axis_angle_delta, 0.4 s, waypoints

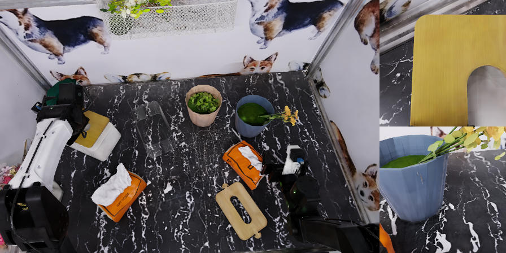R 344 -306 93, 97 -3 -25, -4 -100 -4, 93. L 467 397 135, 26 51 -82, 88 -47 -1, 42. Camera 79 5 843, 47 -2 -88, -8 -100 -2

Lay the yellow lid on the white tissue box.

right position: 0.0 0.0 0.0
left position: -0.4 -0.5 -0.5; rotation: -0.73 -0.51 -0.46 0.3; gripper: 0.0
